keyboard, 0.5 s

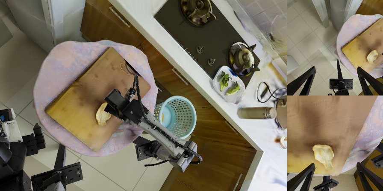R 217 855 -29, 3 100 -4, 88 -4 -47, 93. L -136 656 -76, -8 89 45, 98 -1 19, 93. Camera 969, 38 92 5, 93 -38 0

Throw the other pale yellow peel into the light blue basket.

R> a22 f5 s8 e3
